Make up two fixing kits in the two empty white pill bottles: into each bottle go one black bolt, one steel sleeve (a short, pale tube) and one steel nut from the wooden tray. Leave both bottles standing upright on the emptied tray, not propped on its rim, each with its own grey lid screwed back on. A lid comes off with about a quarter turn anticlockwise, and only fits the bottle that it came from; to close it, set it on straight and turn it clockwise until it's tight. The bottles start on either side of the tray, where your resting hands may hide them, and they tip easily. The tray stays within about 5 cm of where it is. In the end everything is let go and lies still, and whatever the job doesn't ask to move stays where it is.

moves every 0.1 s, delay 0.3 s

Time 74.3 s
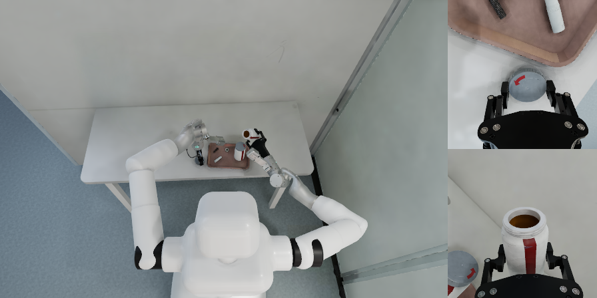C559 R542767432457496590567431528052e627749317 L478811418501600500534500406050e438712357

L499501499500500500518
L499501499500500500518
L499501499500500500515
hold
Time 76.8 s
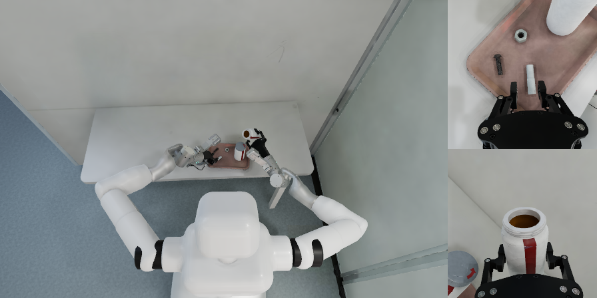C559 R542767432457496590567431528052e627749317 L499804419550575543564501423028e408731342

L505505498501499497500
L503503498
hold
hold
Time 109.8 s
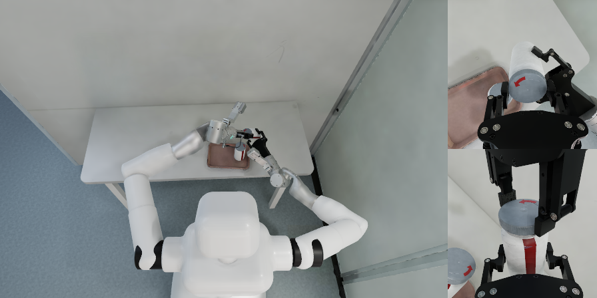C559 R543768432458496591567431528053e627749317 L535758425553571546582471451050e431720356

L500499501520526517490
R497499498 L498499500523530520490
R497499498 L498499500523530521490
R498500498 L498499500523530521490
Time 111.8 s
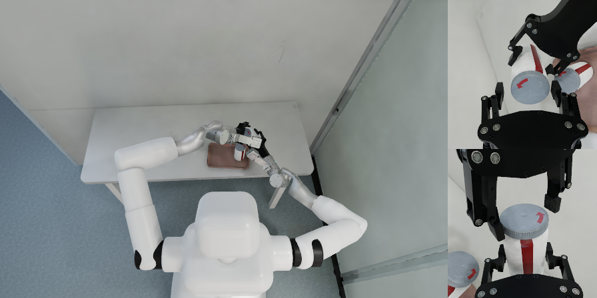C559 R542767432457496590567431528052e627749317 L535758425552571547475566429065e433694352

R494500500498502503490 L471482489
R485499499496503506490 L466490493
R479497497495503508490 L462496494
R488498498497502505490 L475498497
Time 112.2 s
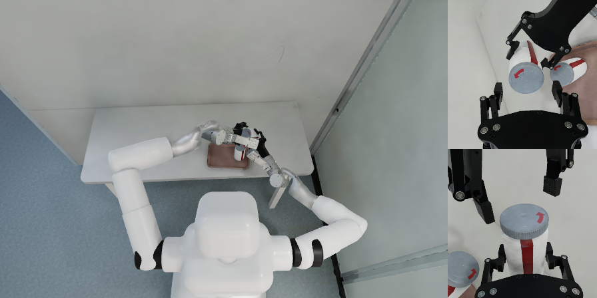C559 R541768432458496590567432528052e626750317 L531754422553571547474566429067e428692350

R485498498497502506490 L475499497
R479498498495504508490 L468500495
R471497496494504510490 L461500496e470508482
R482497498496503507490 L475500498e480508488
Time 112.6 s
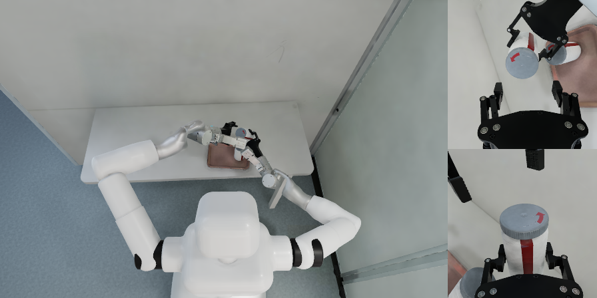C559 R535767431461498592574439530052e623753320 L519751420553571547474566430067e418691344

R482498498496502506490 L476500497
R479498498494504508490 L470500495
R471497496493504510490 L461500496
R482498498496503507490 L475500497
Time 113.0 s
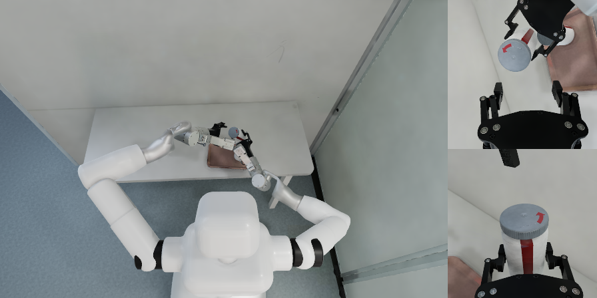C559 R525766430465500594581450530052e616759323 L507751419552571547474566430067e409693338

R485500498496503507490e481516500 L475500497
R482503499494504509490 L469500495
R476504497493504510490 L461501496
R487504499495503506490 L475501497
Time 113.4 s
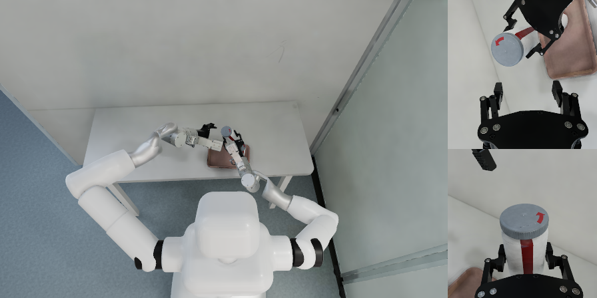C559 R515765429470504595588463529052e606766326 L495751417553571547474566430067e401695331

R490513500495503507490 L475500497
R489524501493505509490 L469500495
R485528498492504509490 L465500497e484514479
R493531500494504508490 L481500498e490511489
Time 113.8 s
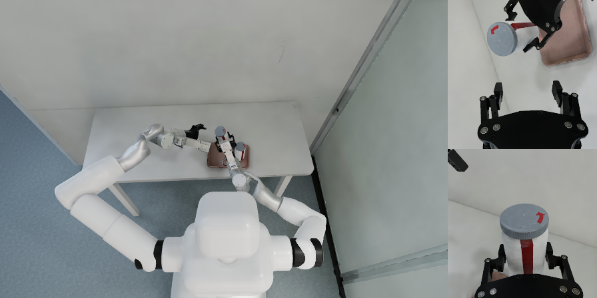C559 R508767428472507596593475528052e598771326 L484751416553571547474566430067e395697325

R500536501494504508490 L495500499
R502541501493504507490
R501527501496503504490e490509489
R501523500497502503490e491508490
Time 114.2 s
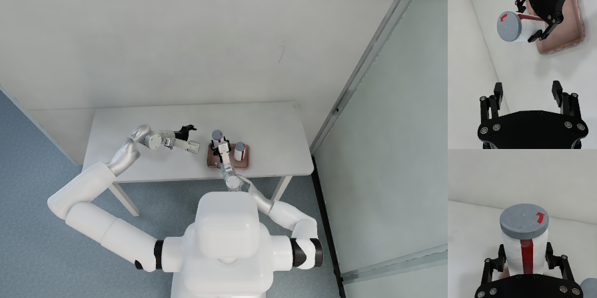C559 R503777427476512596596490525052e591776324 L475751415552571547474566429067e391701320

R502524501497502504490
R503526501497502502490
R502518501
R501515500
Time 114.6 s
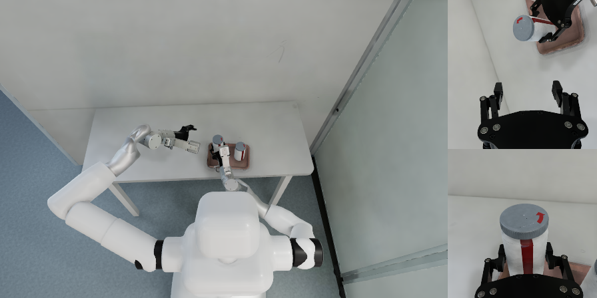C559 R503788427478516596597498523052e587779320 L475751415552571547474566429067e391701320

R501514499
R501514499
R501511500
R500510500
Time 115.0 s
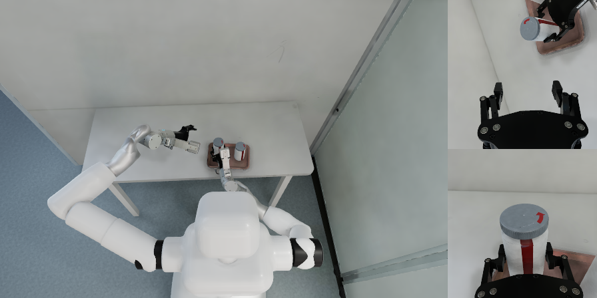C559 R503794428479517596598500521052e585780319 L475751415552571547474566429067e391701319

R501510499
R501510499
R501509500
R500506500
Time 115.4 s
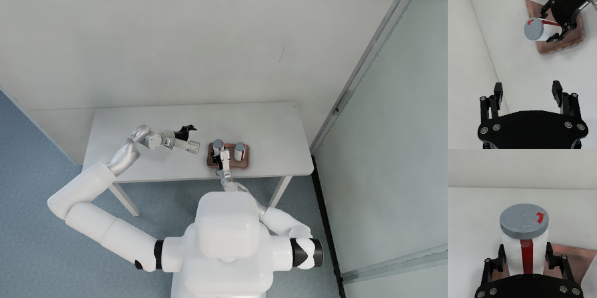C559 R503798428479517596598500521052e585781318 L475751415552571547474566429067e391701319

R500504499
R501503499
R501502499
R501502500
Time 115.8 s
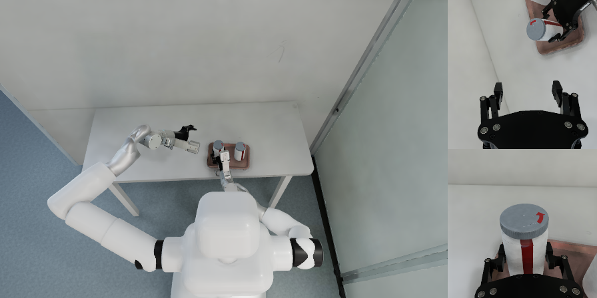C559 R503800428479517596598499521052e584781318 L475751415552571547474566429067e391701319

R501502500
R501502500
R501503500
R501503500
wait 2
R501501499500500501516
R501501499500500501516
R501501500500500500514
R501501500
R503500491
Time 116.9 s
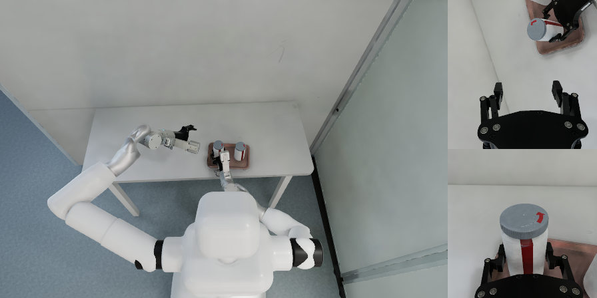C559 R503800427479517596598500521058e584781318 L475751415552571547474566429067e391701319

R505499482
R505497475
R506493472
R507480466
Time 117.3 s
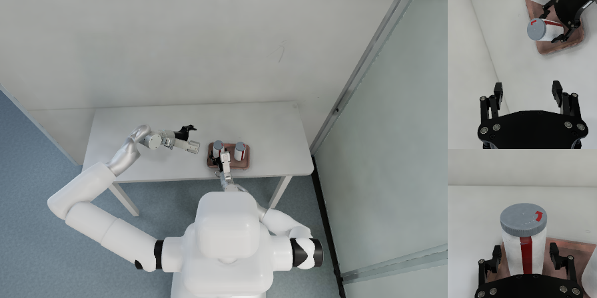C559 R504800425479517596598500521066e586781316 L475751415552571547474566429067e391701319

R508469461
R505458466
R504454472
R503471486e502501492
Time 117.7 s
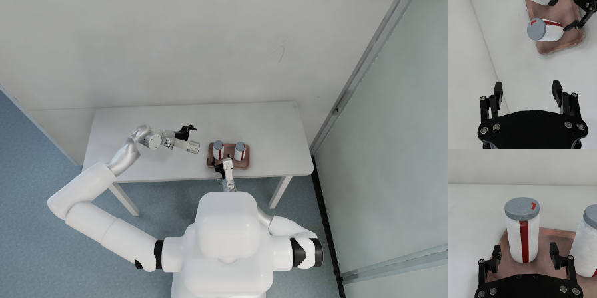C559 R507794413480517596598499521066e592781310 L475751415552571547474566429067e391701319

R501490496e498502494
hold
hold
hold
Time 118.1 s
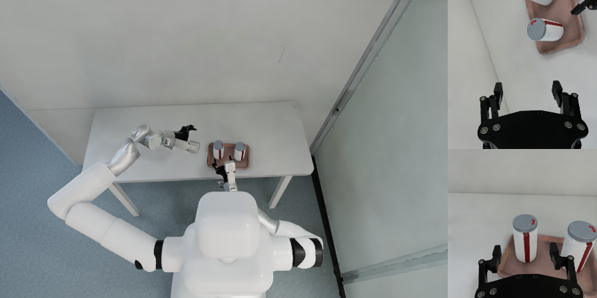C559 R508780404479517596598500522066e596781306 L475751415552571547474566429067e391701319

hold
hold
hold
hold
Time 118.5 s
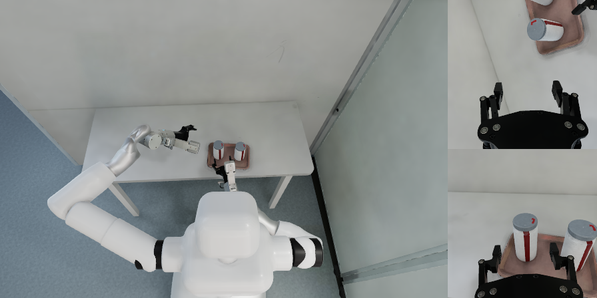C559 R508781404479517596598500522066e596781306 L475751415552571547474566429067e391701319

hold
hold
hold
hold
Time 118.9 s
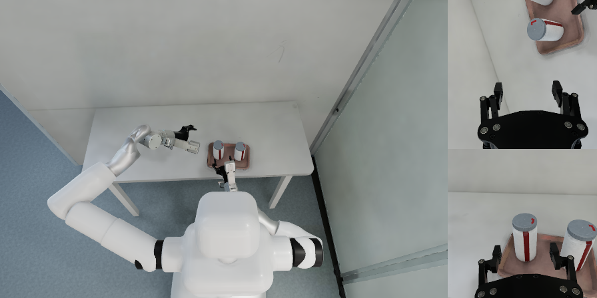C559 R508781404479517596598500521066e596781306 L475751415552571547474566429067e391701319

hold
hold
hold
hold
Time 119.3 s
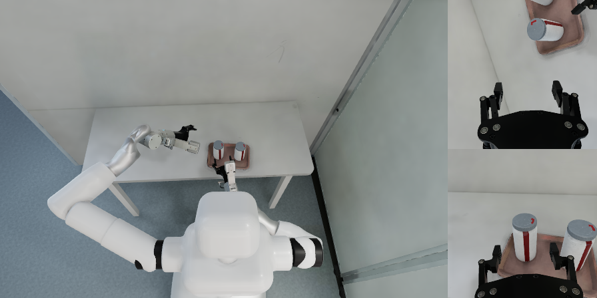C559 R508781404479517596598500521066e596781306 L475751415552571547474566429067e391701319

done
